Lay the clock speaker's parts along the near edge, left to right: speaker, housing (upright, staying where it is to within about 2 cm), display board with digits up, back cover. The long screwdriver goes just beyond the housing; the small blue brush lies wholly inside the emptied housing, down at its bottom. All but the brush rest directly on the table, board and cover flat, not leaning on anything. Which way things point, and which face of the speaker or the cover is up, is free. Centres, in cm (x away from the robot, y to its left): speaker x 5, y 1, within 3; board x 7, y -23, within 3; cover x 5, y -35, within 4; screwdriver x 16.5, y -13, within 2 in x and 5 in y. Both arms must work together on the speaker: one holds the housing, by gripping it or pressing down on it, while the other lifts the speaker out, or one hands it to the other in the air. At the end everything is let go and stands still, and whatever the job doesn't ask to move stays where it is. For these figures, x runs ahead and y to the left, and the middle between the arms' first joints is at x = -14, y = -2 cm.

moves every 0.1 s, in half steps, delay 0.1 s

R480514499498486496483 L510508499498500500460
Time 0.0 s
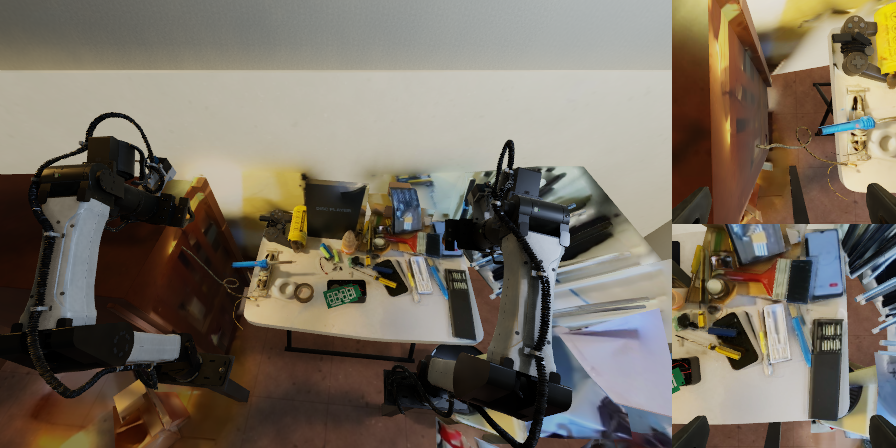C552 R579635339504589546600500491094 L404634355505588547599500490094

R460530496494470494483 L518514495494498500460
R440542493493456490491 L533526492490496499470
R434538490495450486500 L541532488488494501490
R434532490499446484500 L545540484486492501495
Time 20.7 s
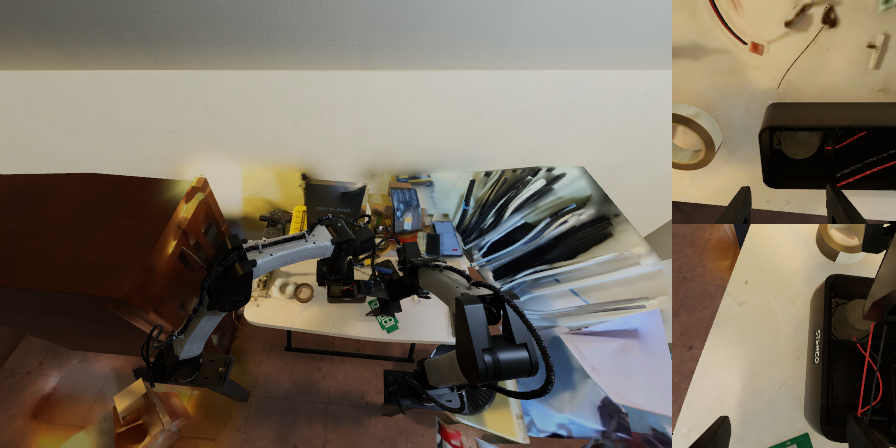C552 R525696325433574498489493599068 L503694337496600499600504501045

R483474509505496512500 L521508511502498494500
R483474509505496512500 L521508511502498494500
R483474509505496512500 L521508511502498494500
R483474509505496512500 L521508511502498494500
R483474509505496512500 L521508511504498494500
R485476509505498512500 L519508511502498496500
R490482505504498508500 L516506509
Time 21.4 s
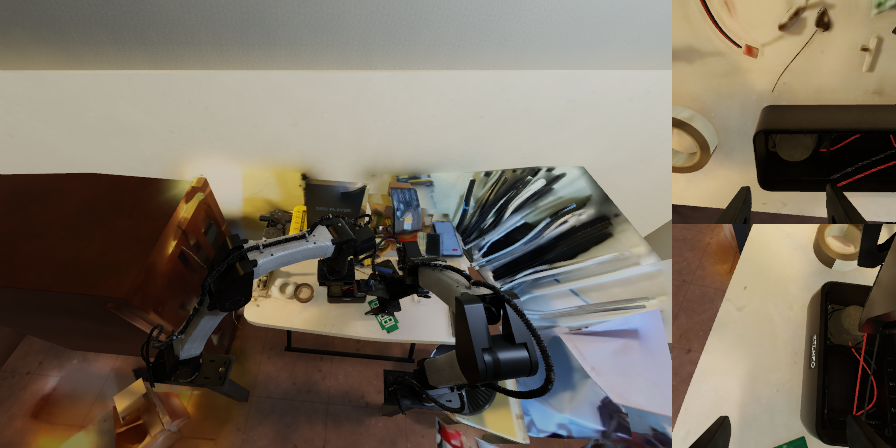C552 R525695325431573498489492599068 L504694337498600499600502502045

R494490502502498506500 L512504507
R496492502 L508504504
R498492502 L506504502
R498494502 L506504502
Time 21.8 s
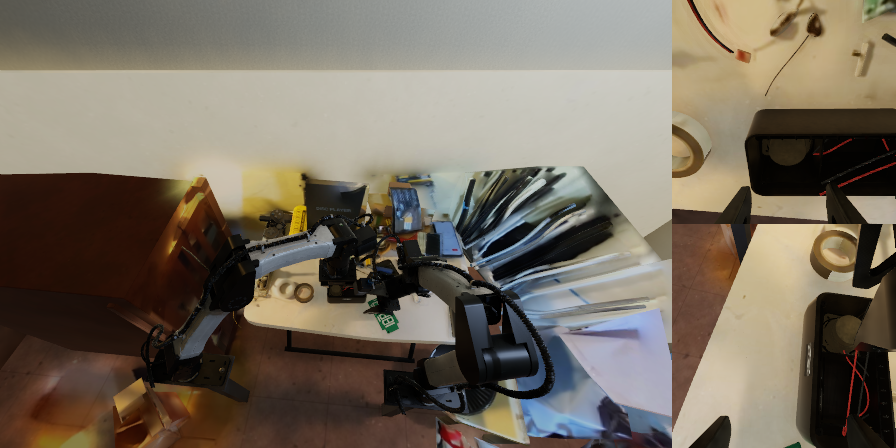C552 R524694326429571498488491599068 L505694338498600499600502502045

R498496500 L506504502
R498496500 L506504502
R498496500 L506504502
R498496500 L504504502
R500496500
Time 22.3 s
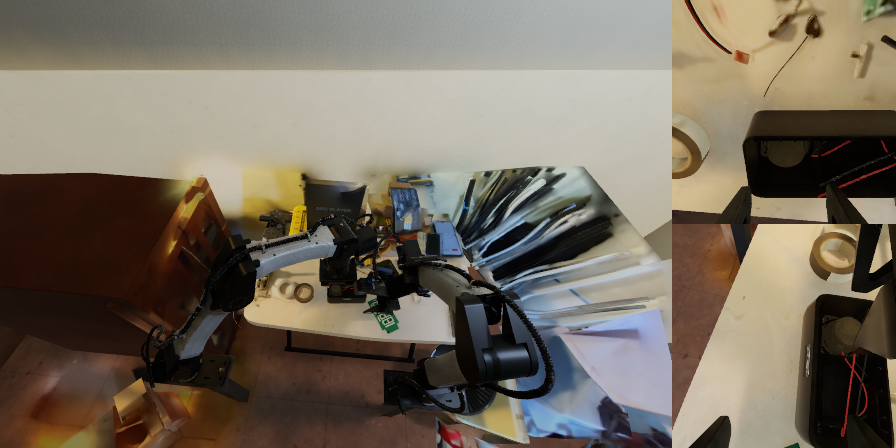C552 R524694326429571498488490599068 L505695338498600499600502502045

hold
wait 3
R502514500 L504502504
R504528500 L504504504
R504528500 L502502504
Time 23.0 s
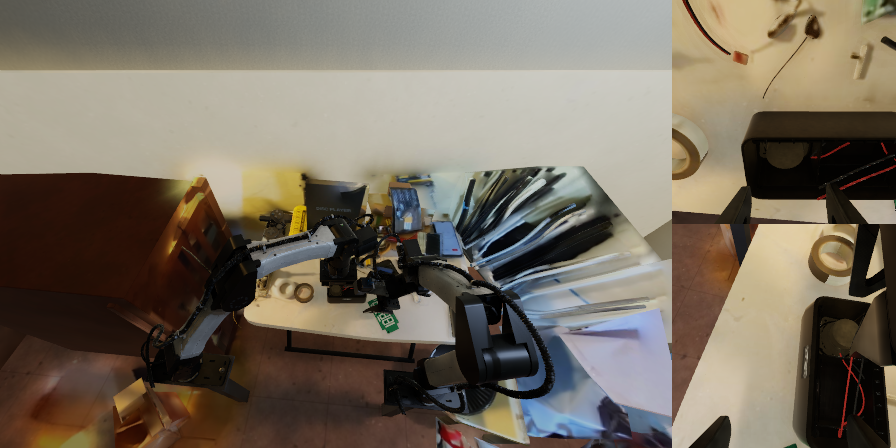C552 R523694326429570498487490599068 L506695338498600500600502502045

R502536498 L502504506
R500538494 L502504508
R501536490 L502504508
R502536492 L500510506
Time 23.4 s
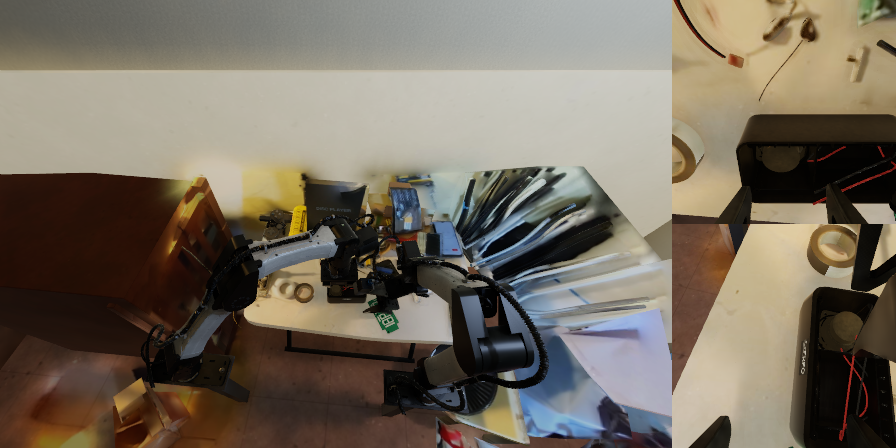C552 R524697327429570498488490599068 L506696338498600499600502502045

R500532494 L500514506
R500534492 L498518504
R503530490 L496522504
R503526490 L486524501
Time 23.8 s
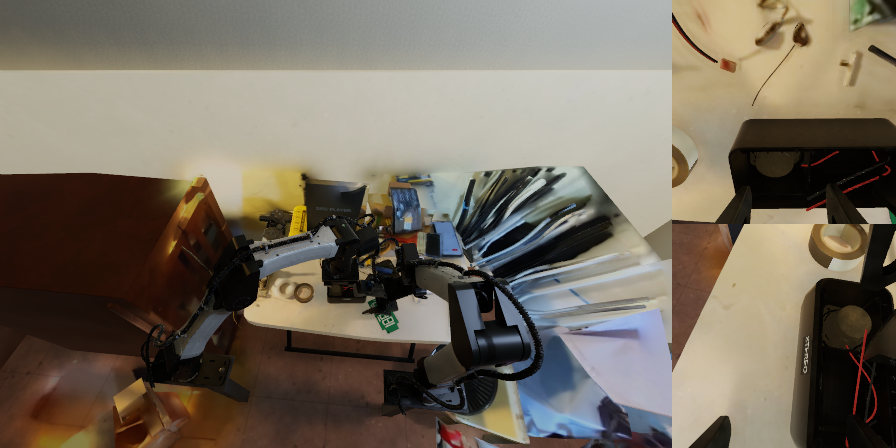C552 R523699327428570499487489599068 L507696339500600500600500502045

R505524488 L476526499
R505524486496502496500 L474522499
R507524486496502496500 L480512499
R507524484494502494500 L488500501
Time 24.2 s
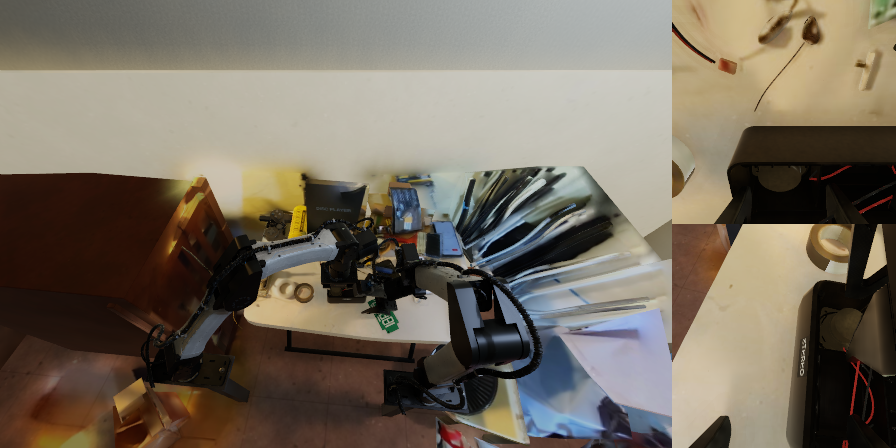C552 R523700328427569499487487598068 L506700338499600500600501502045

R507522484494502494500 L488498501
R507522484494502494500 L486498501
R507522484494502494500 L486498501
R507522484494502494500 L486498499
R507522484494502494500 L484498499
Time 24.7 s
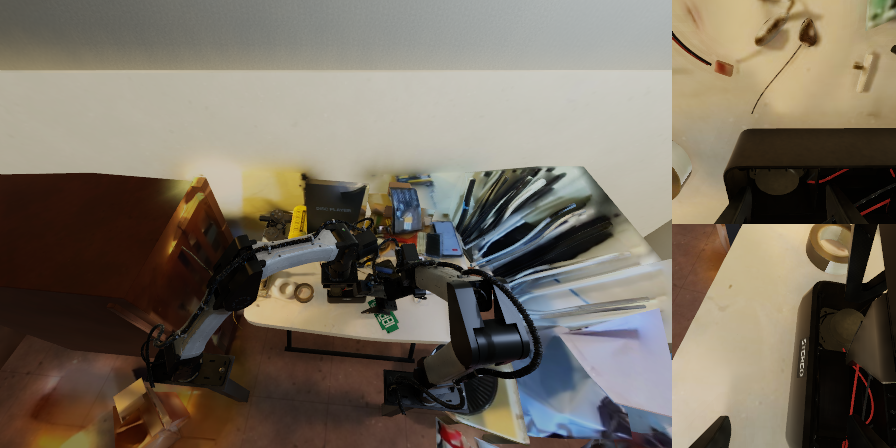C552 R523700328427568500487487598068 L507700339499600500600501502045

R509522484494502494500 L484498499
R511520485492502492500 L484498499
R511520485492502492500 L484496499
R511520485490502491500 L484496499
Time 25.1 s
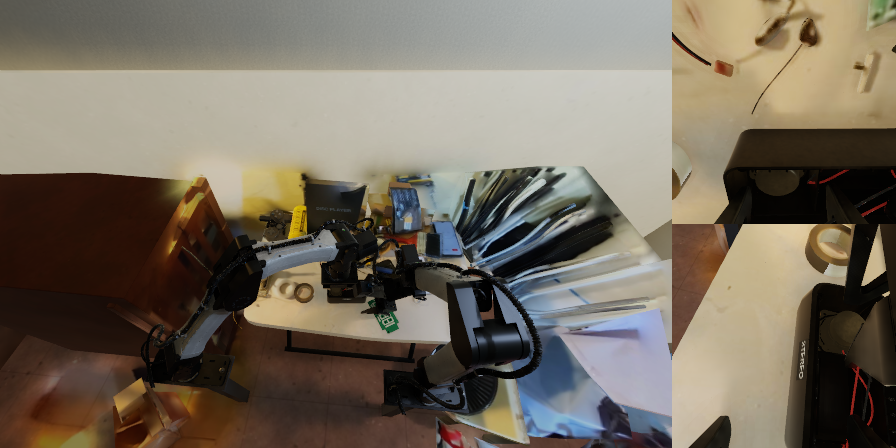C552 R522700328426568500487486598068 L507700339499600500600501502045

R511520485490502491500 L484496499
R511520485492502492500 L484496499
R509520484492502492500 L484496499
R511520485490502491500 L488492501
R511520485490502491500 L494486504
R511520485490502491500 L494484504
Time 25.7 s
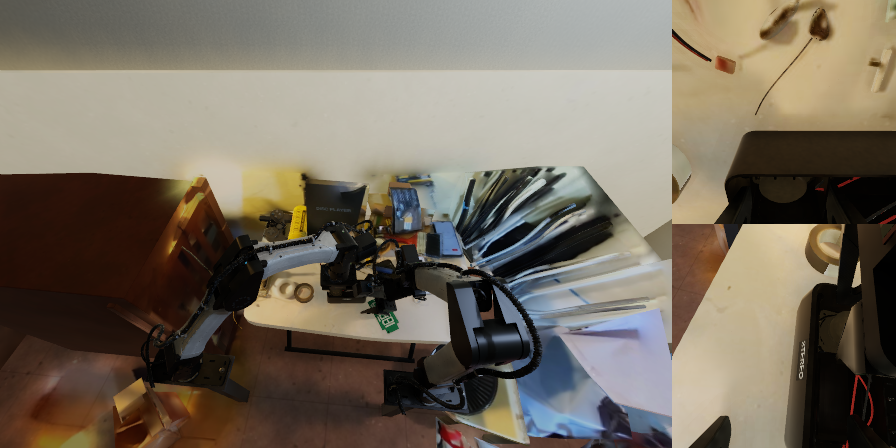C552 R522700328426567500487485598068 L506702338498600499600502502045

R511520485490502491500 L494484504
R511520485490502491500 L494484504
R511520485490502491500 L494484504
R511520485490502491500 L494484504
R511520485492502492500 L494484504
R509520484492502492500 L494488504
R509520484490502491500 L494496500
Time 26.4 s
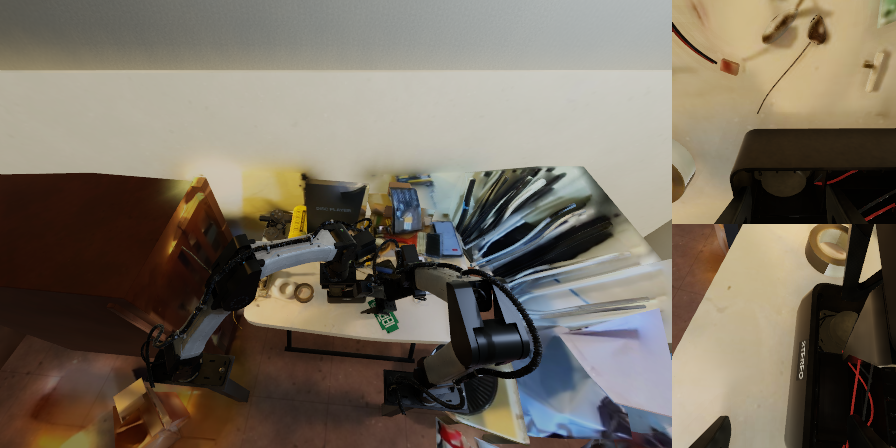C552 R522700328426567500487485598068 L506700339499600499600501503045

R511518485490502491500 L494500498
R511518485490502491500 L494502496
R511518485490502491500 L494508496
R511518485490502491500 L494514496
R511518485490502491500 L494520498
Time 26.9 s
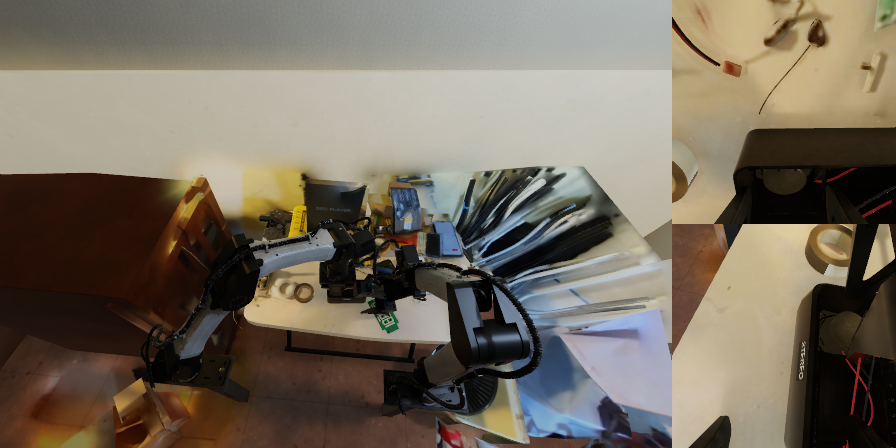C552 R522700328426567501487485598068 L505700339500600500600500502045

R511518485490502491500 L492524498
R511518485490502491500 L492526498
R511518485490502491500 L490528497
R511518485490502491500 L490526497
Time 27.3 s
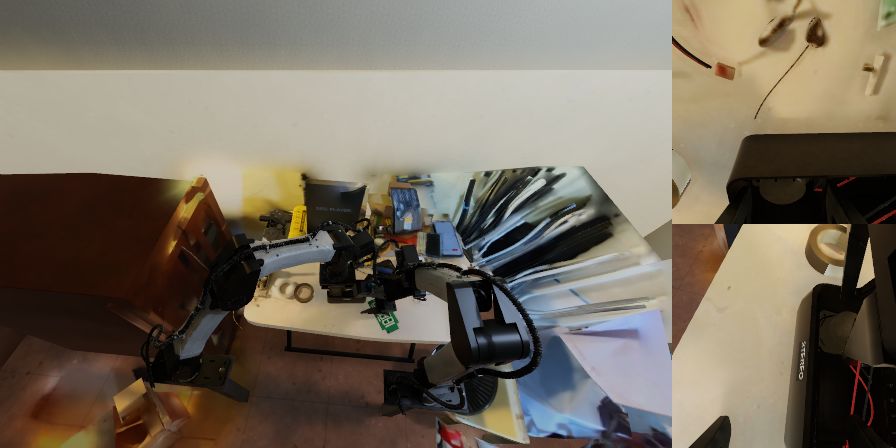C552 R522700328426567501487485598068 L506702339502600500600499502045

R511518485490502491500 L488520497
R511518485490502491500 L486516497500500506500
R511518485490502491500 L486516497500500508500
R509518484490502491500 L486514497500500508500
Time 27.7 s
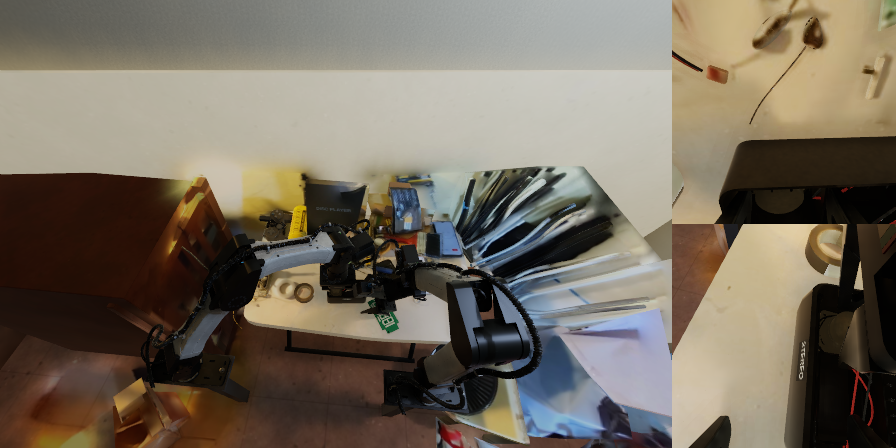C552 R522700328426567501487485598068 L506703339503600500600497502045

R509518484490502491500 L486514497500498508500
R509518484490502491500 L486514497500498508500
R509518484490502491500 L486514497500498508500
R509518484490502491500 L484514497500498508500
R509518484490502491500 L486514497500498508500
R509518484490502491500 L484512497500498508500
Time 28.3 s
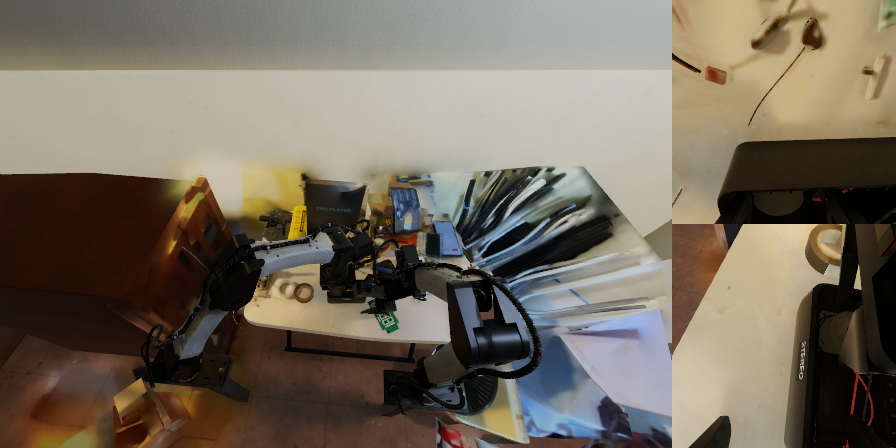C552 R522700328426567501487485598068 L506703339503600500600497502045

R509518484490502491500 L484512497497500510500
R509518484490502491500 L484512497497498510500
R509518484490502491500 L484510497500498508500
R509518484490502491500 L484510497498498508500
R509516484490502491500 L484512497497498510500
R509518484490502491500 L484512497497500510500
R509518484490502491500 L484510497497498510500
R509518484490502491500 L484510497497498510500
R509518484490502491500 L484510497499498510500
R509516484490502491500 L484512497497500510500
R509518484490502491500 L484510497497498510500
R509518484490502491500 L484510497497498510500
R509518484490502491500 L484512497497500510500
R509518484490502491500 L484512497497498510500
R509518484490502491500 L484512497497498510500
R509518484490502491500 L484512497497500510495
R509516484490502491500 L484510497499500510495
R509518484490502491500 L486510497500498508490
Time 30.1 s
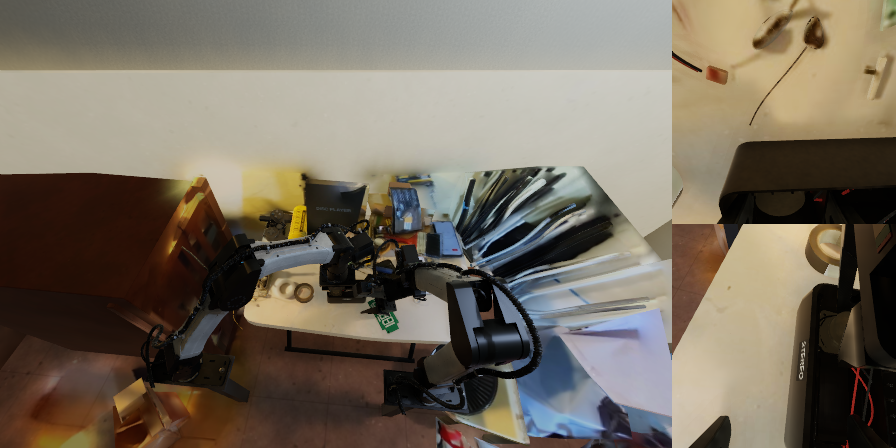C552 R522700328426567501487485598068 L506703339502600500600498502041

R509518484490502491500 L488512497500500508490
R509518484490502491500 L490510499500500506490
R509518484490502491500 L492508500500500506490
R509518484490502491500 L492508500500500506490
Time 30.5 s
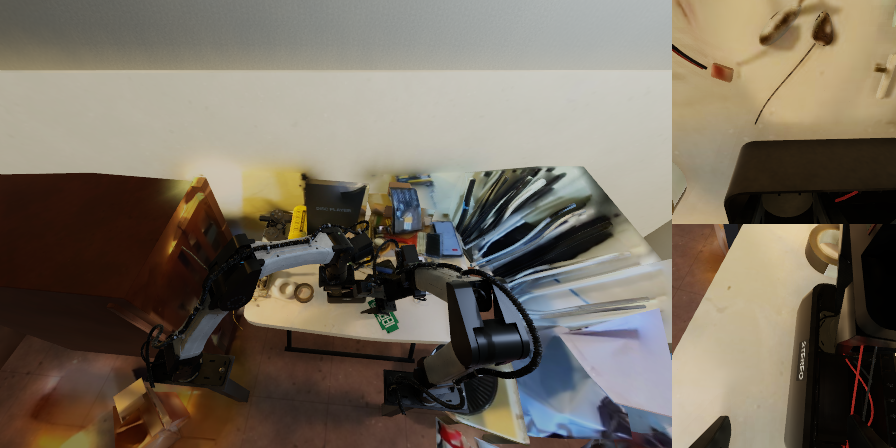C552 R522700328426567501487485598068 L505704338502600499600498502027

R509518484490502491500 L492508500500500506490
R509516484490502491500 L492508500500500506495
R509518484490502491500 L492508500500500506495
R509520484490502491500 L498492498500500506495
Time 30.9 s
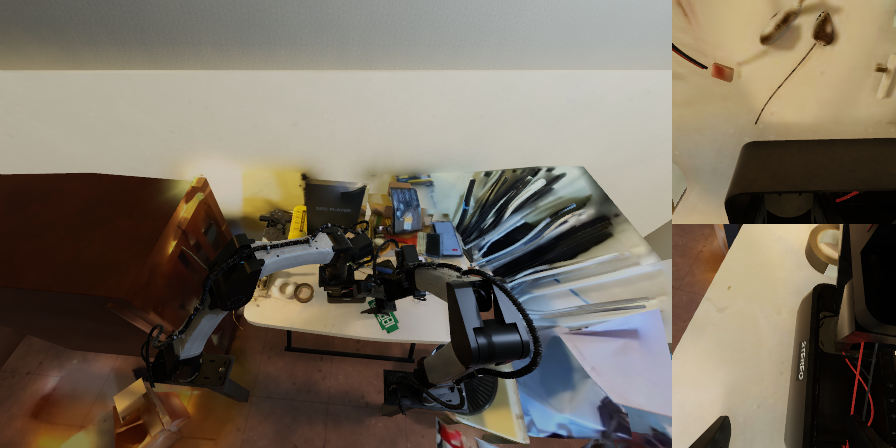C552 R522700328426567501487485598068 L505704338502600499600498502027

R509522484490502491500 L504478496500500506505
R509522484490502491500 L506462498
R509522484490502491500 L512450501
R509522484490502491500 L508444498
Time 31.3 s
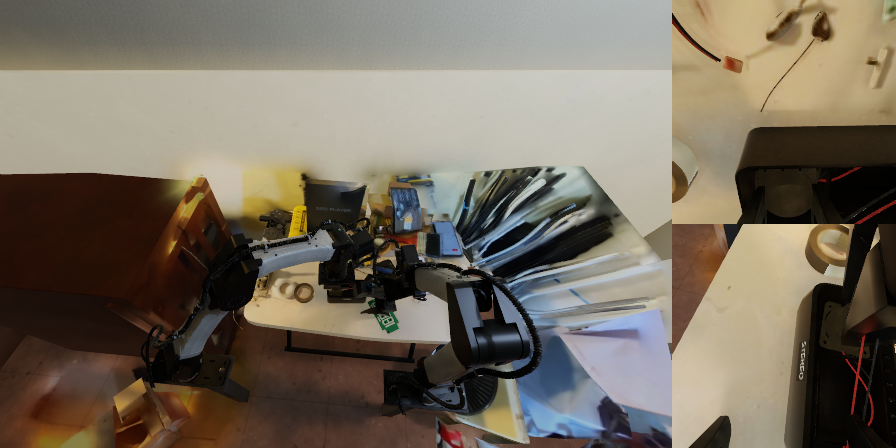C552 R522700328426567501487485598068 L505699338501600499600500502027

R509522484490502491500 L504438496
R509522484490502491500 L502428496
R509522484490502491500 L500422494
R509522484490502491500 L498440492500500506500
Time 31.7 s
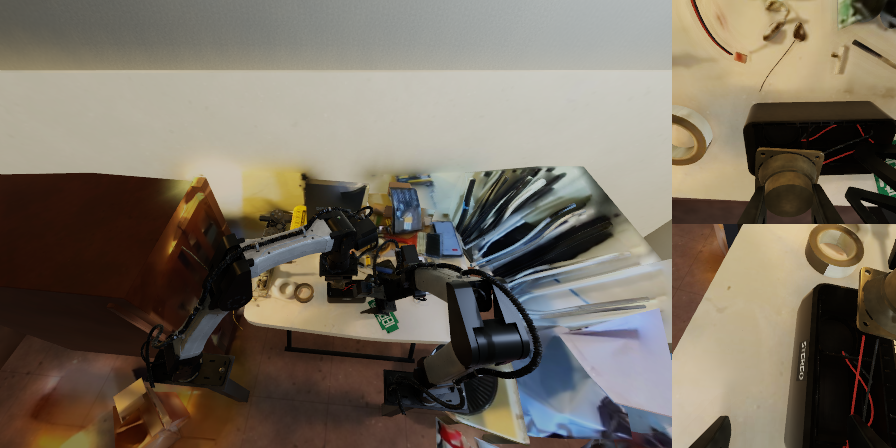C552 R522700328426567501487485598068 L507684339503600500600497502027

R511522485490502491500 L477466479500500508500
R511522485490502491500 L458490466497500512500
R509522484490502491500 L443500453497500510500
R511522485490502491500 L445480453
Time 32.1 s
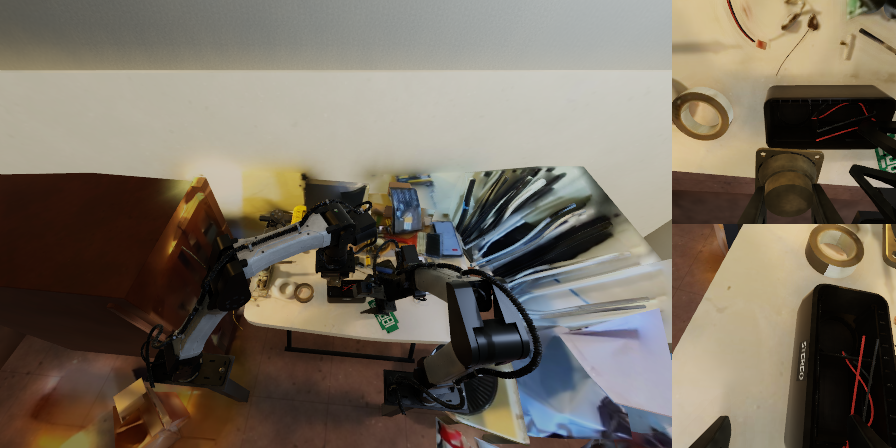C552 R522700328426567501487485598068 L499683335495600496600505502027

R511522485490502491500 L451478453509500490500
R509522484490502491500 L462488456511500485500
R509522484490502491500 L488500471511500485500
R504506492488502491500 L493516476511500487500
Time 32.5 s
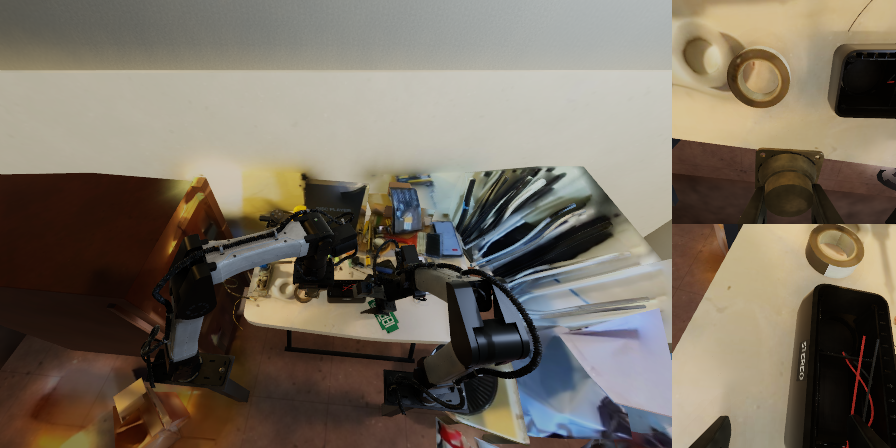C552 R522700328426567501487484598068 L486681326493600495600507501027

R500490498488502491500 L491528475511500485500
R500486500488504491500 L491524477509500486500
R500458502490504491500 L505526488511498485500
R498430504494504492500 L522536499511498483500
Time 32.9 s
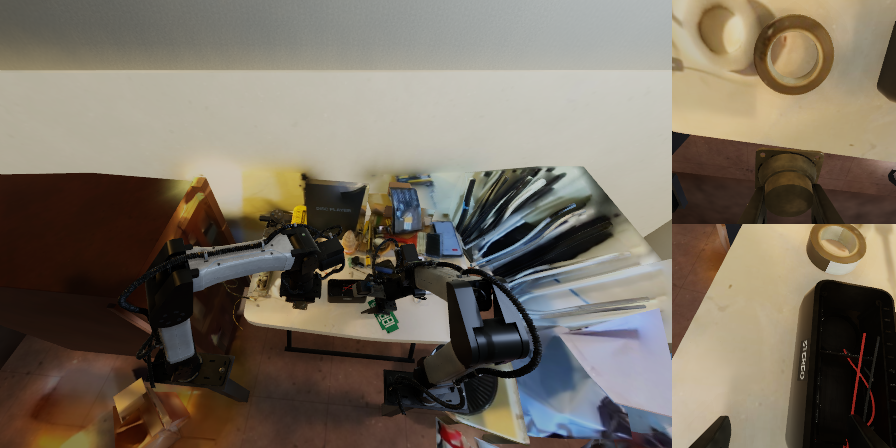C552 R523700328428569499487489599068 L480687322493600495600507501027

R496424506498504494500 L522538499511498485500
R507420524501508486500 L526546501509500486500
R520428539499514474500 L534550506511500485500
R535450558496520464500 L534546508511500485500
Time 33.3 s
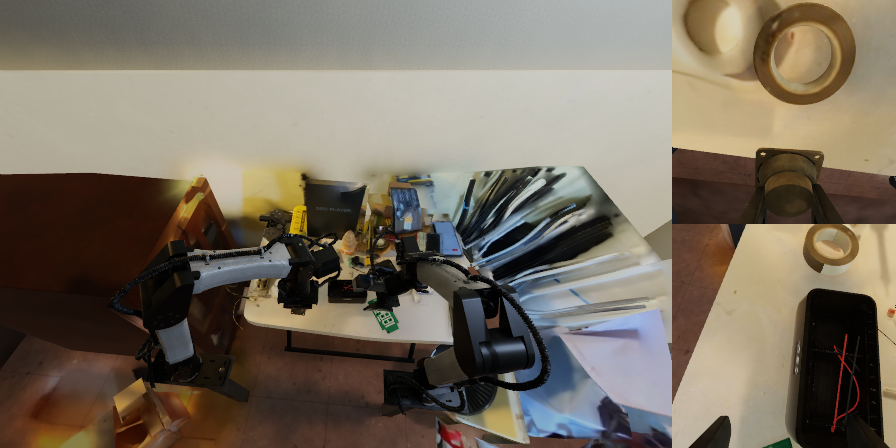C552 R525692330435576498490493599068 L479695320494600496600506501027

R544468567496522458500 L534544508509500486500
R550490567493524454500 L534538508509500488500
R556500569491524451500 L532540508507500490500
R558498573493524452500 L528534504506500492500
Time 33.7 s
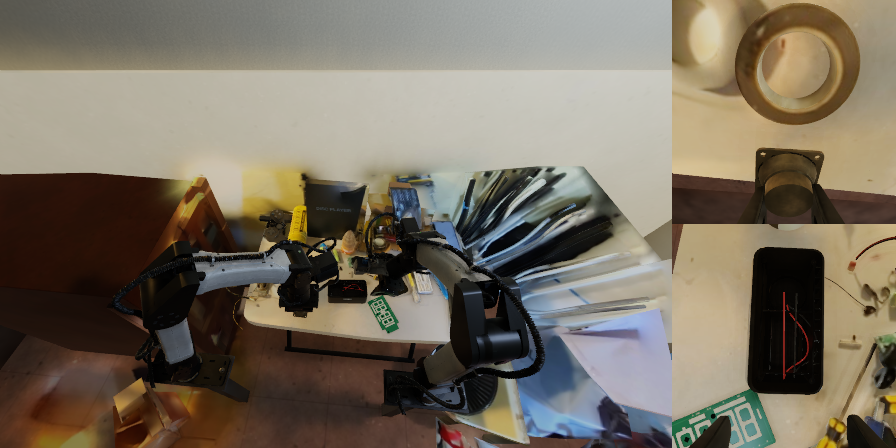C552 R532691340454589501499499600068 L480700321497600497600503501027

R556494575497524454500 L524528503504500494500
R541490554500518466500 L522522503
R537490548500518468500 L520520501
R532490544500516470500 L518520501
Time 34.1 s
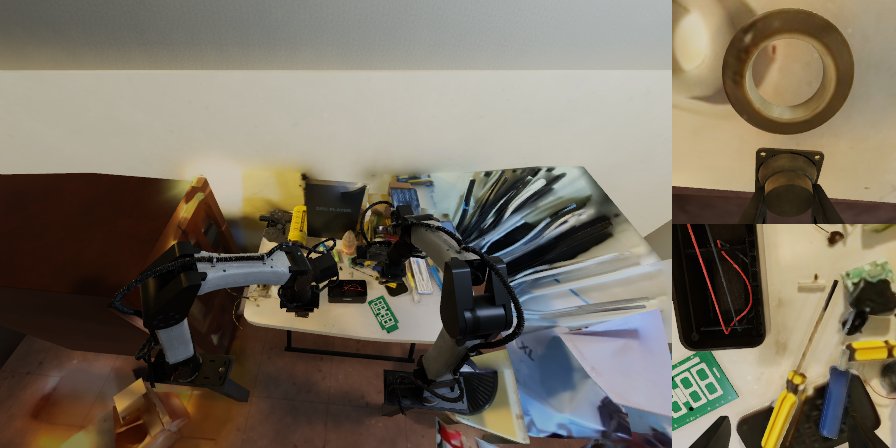C552 R539693348471596500507502600068 L480701321499600498600501501027

R527488550502516472500 L518520499
R520488543503512478500 L518520499
R512492533503510480500 L516520499
R507494526503510482500 L516520499
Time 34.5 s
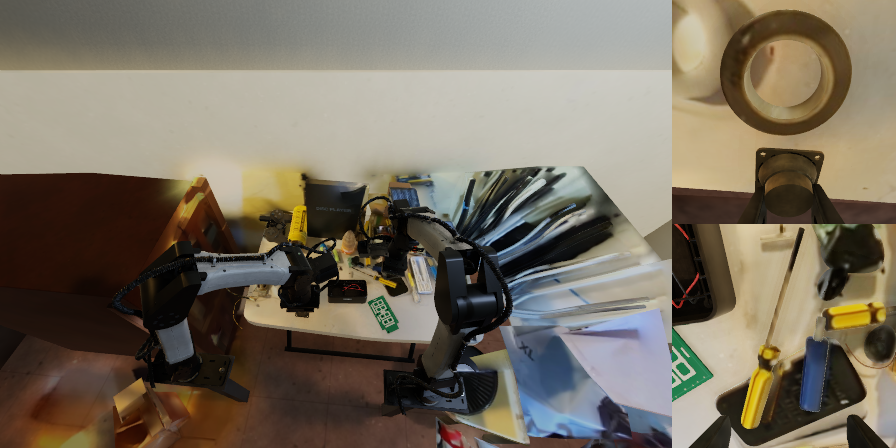C552 R545695353486599499515503599068 L481701321499600498600501501027

R501498524503508484500 L516520499
R501496524505508486500 L516520499
R501496526507508488500 L516520499
R498494528507508488500 L514516499
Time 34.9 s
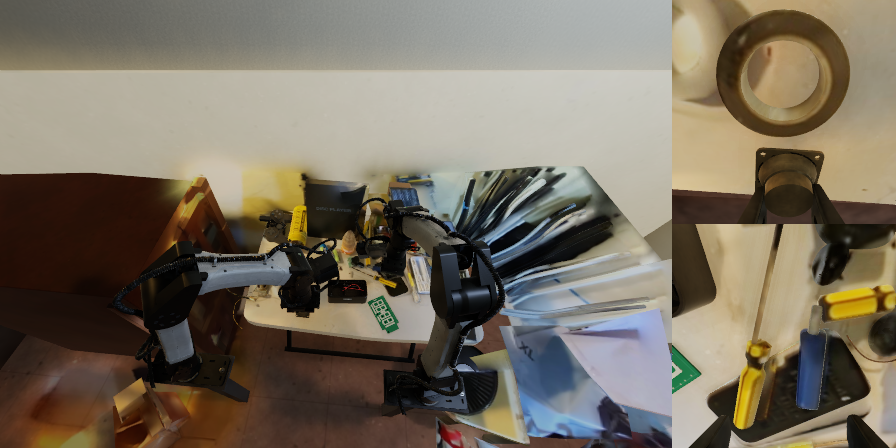C552 R546698353493600497518505598068 L481701321499600499600501501027

R496494530509508488500 L512514501
R494490528508506492500 L512512501
R493484526510504497500 L512512501
R492482528510502499500 L512512499
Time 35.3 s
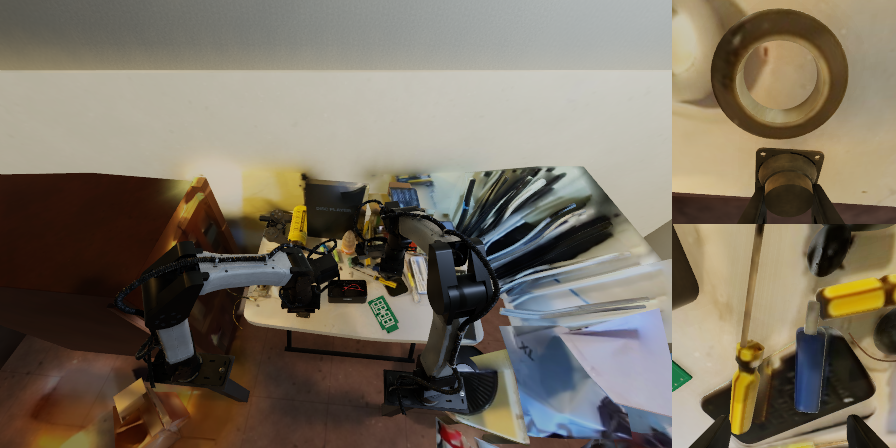C552 R547700354499600495521505598068 L481702321499600499600501501027

R491480526510502501500 L512512501
R489482525510502501500 L512512501
R489482525510502501500 L512512501
R489482525510500501500 L512512501
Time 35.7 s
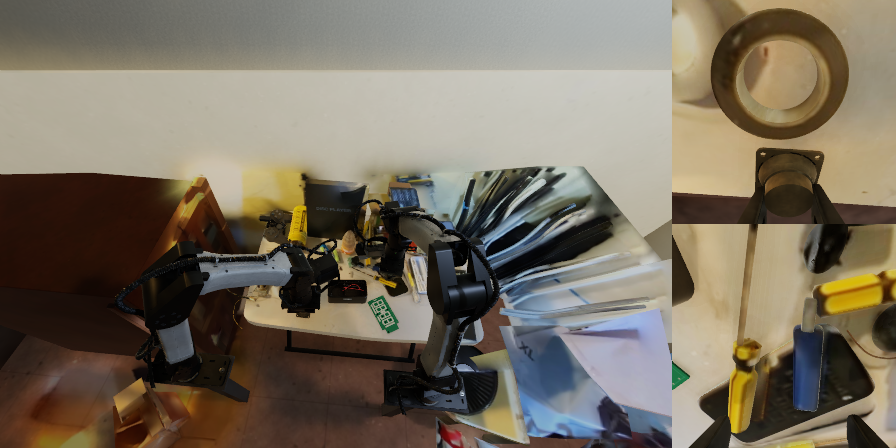C552 R547699354499600496521504598068 L481702321499600499600501501027

R489482525510500501500 L512512499
R489482525510500503500 L510510501
R487482525510500503500 L508504500
R487482525510500503500 L506502502
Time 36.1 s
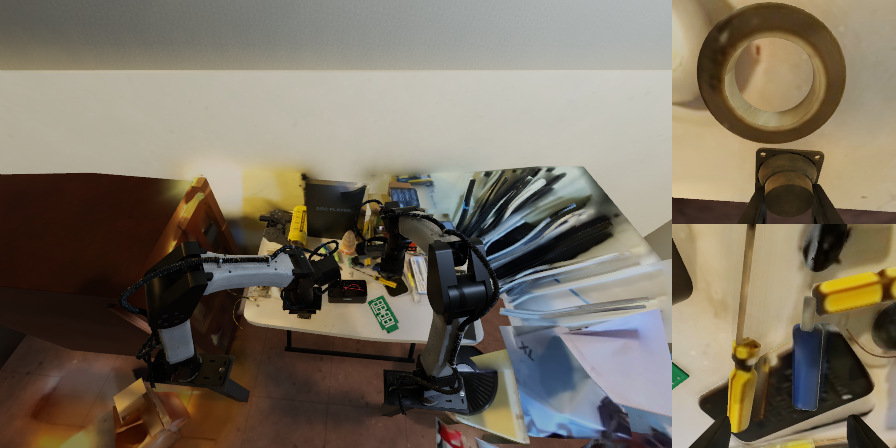C552 R547699354500600496521504598068 L482703321499600499600501501027

R487482525510500503500 L504502502
R487482525510500503500 L504502502
R487482525510500503500 L504502502
R489484519508500502500 L504502502
R493490512 L504502502
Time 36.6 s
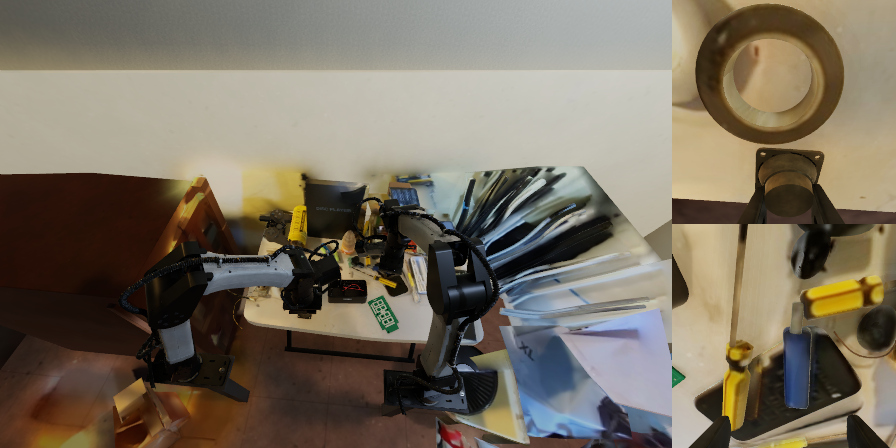C552 R546698356499600498521502598068 L482703321499600499600501501027

R498496506
R498496506
R498496506
R500496506
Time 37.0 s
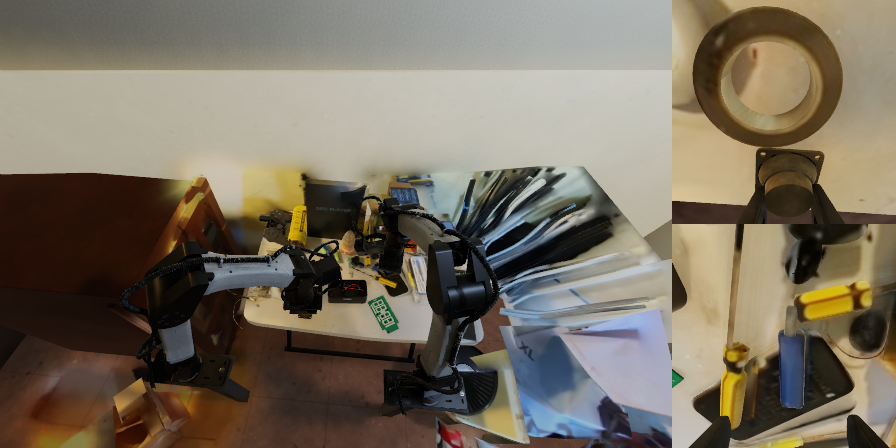C552 R546698356499600499521501598068 L482703321500600499600500501027

R500496504
R500498504
R498514506502498500470 L500500500500500500519
R498532508502496500470 L500498500500500500519
R498548508502496500485 L500472500500500500512
R498560504 L500444500
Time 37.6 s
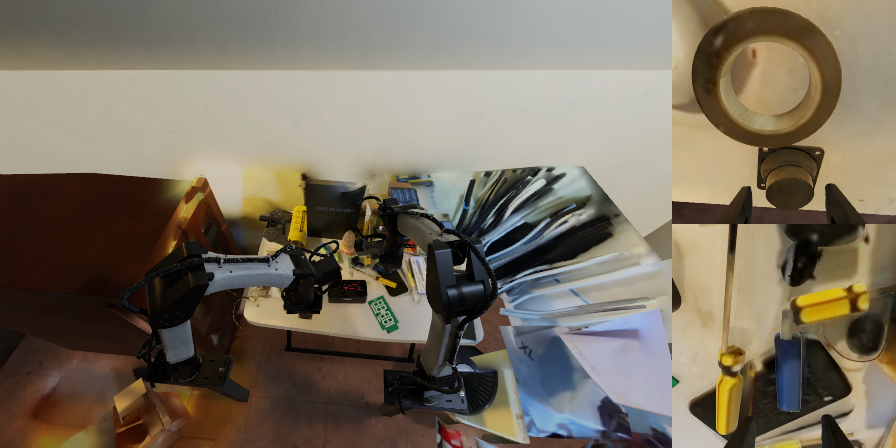C552 R546699357499600499521501598039 L482703321500600499600500501045

R500548500 L492416502
R498528504 L482396501
R498512506504496500500 L468394498
R498508504 L444398503
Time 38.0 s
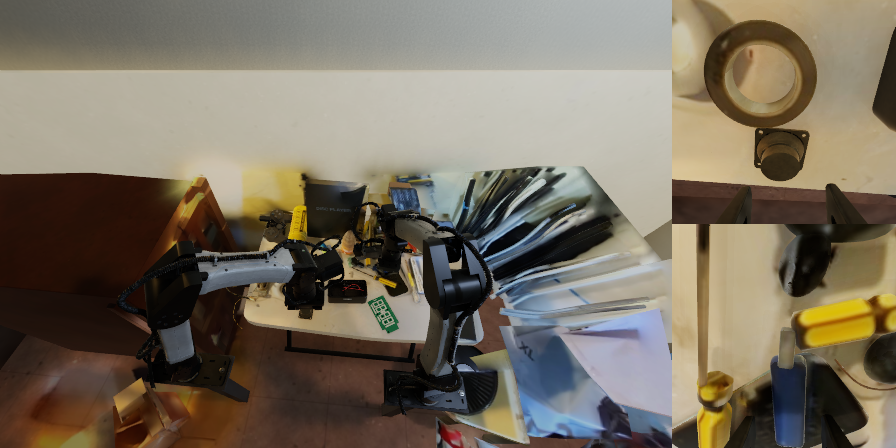C552 R546705357499600499521502598039 L483695322500600499600500501045

R498508502 L423408510
R500508500 L429430512
R500508500 L425442514
R500508500 L427454508498504504500
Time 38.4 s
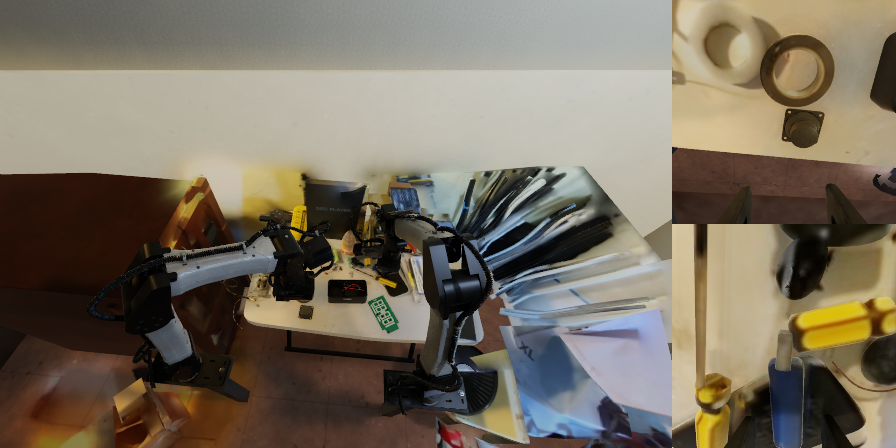C552 R545705357499600499521502598039 L476685324501600500600499503045

R500508500 L425458508498506504500
R500508500 L438466501498506504500
R500508500 L442470497498506504500
R500506498 L446474495498506504500
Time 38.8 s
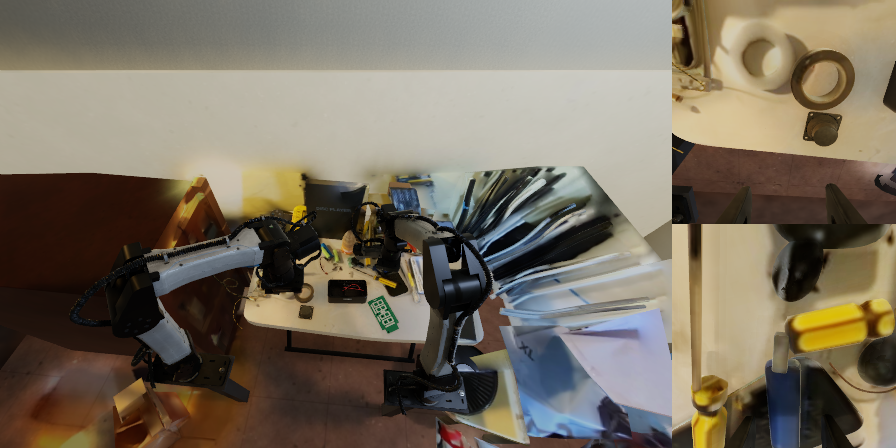C552 R545705357499600499521501598039 L471682327501600501600499503045

R500504498 L444474497
R500504498 L448474499
R500504496 L452476497
R500504496 L456478496
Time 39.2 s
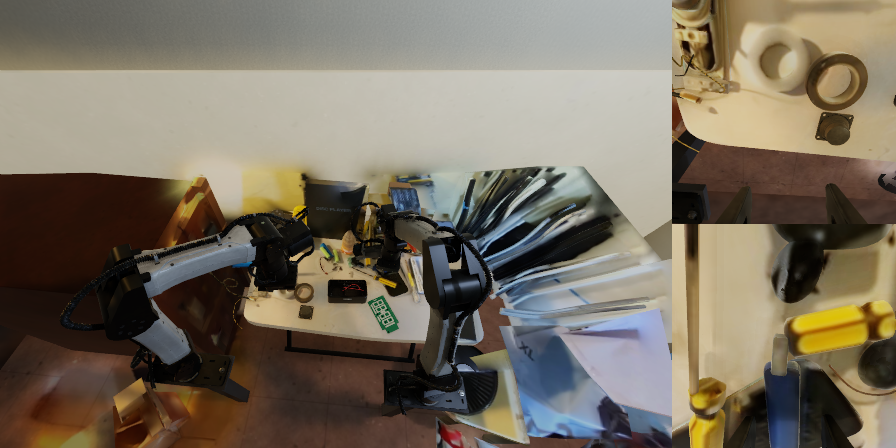C552 R545705358499600500521500598039 L466680328500600501600500503045

R500504496 L456478494
R500502498 L456476494
L458478492
L465480490
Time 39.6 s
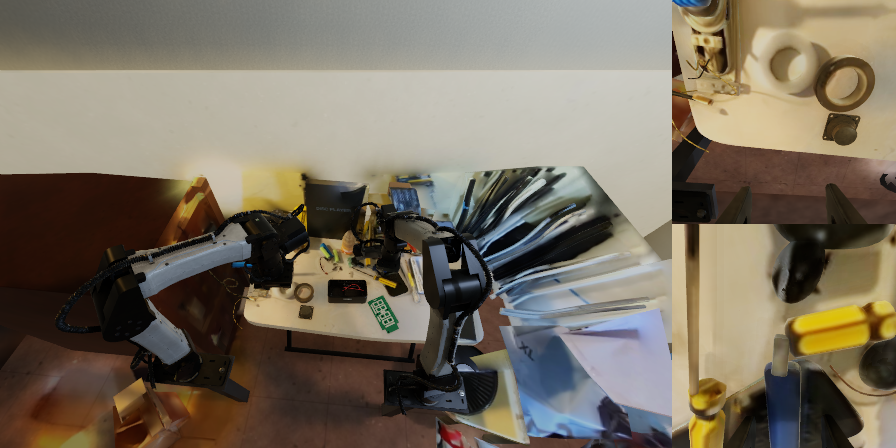C552 R545706358499600500520501598039 L464679329500600501600500503045

L468484490
R500502496 L473486488
L472486490
L472486490
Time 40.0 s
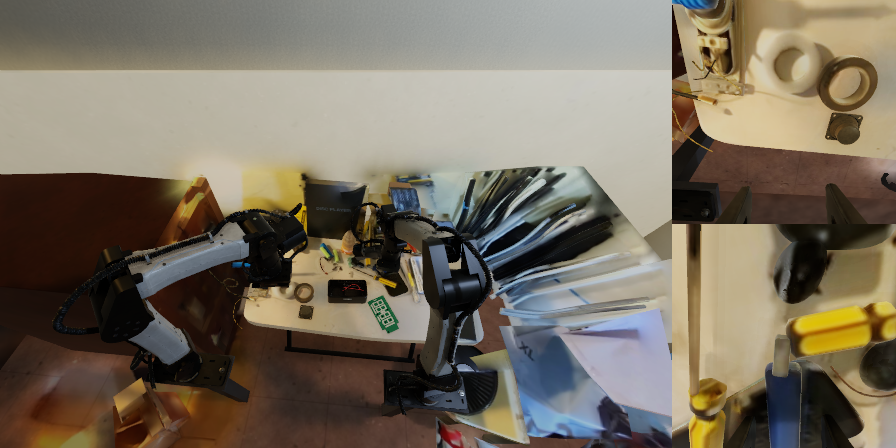C552 R545706357499600499520501598039 L463679329500600500600500502045

L472484490
L473484488
L473484488
L472486490
L474484491
L474484491
L474484491
L474484491
L474484491
L476488491
L484492493
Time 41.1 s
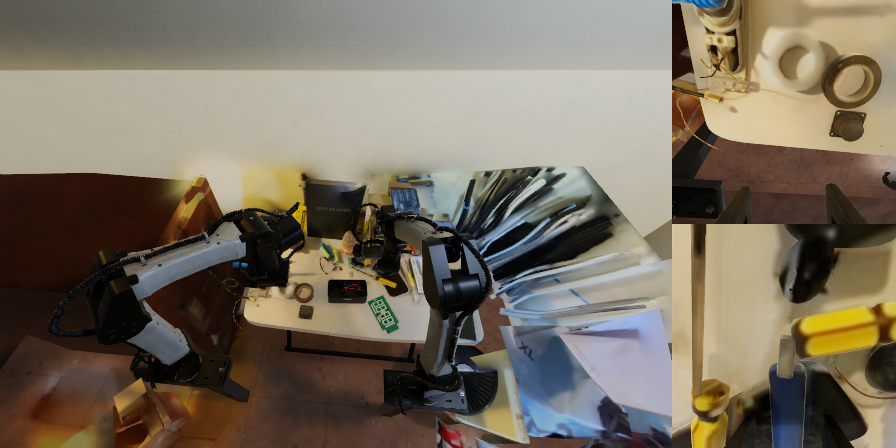C552 R545706357499600499519501598039 L461677328500600500600500502045

L492500496
L496502498
hold
hold
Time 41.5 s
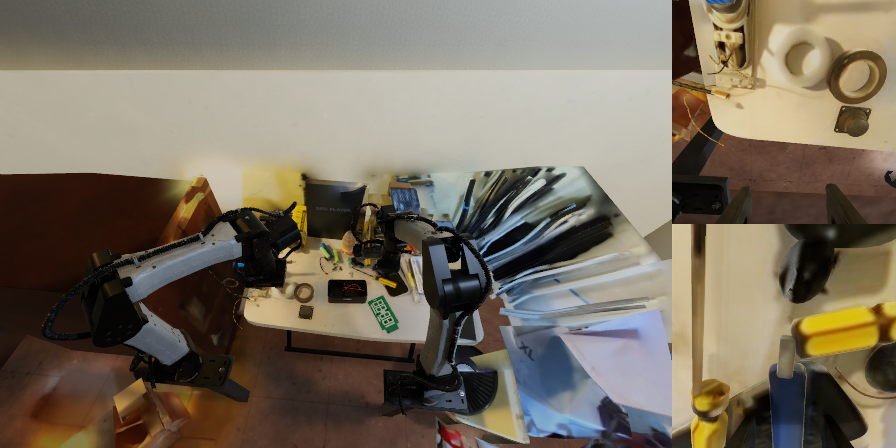C552 R545706357499600499519501598039 L460676328500600500600500501045

R500500502502500500494
R500500502502500500494
R500500502502500500488
R500498500500500500488
R500498498500500502488
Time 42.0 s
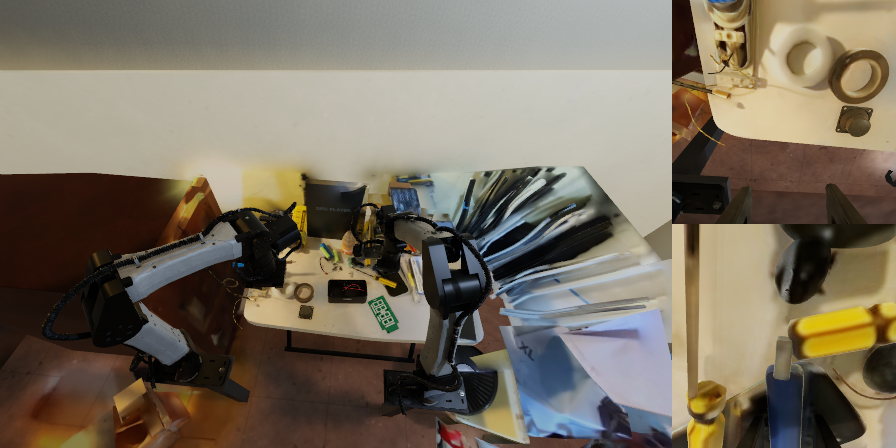C552 R545706357499600500519500598023 L460677328499600500600501501045

R500498498500500502488
R500498498500500502490
R500498498500500500491
R500498500500502500494
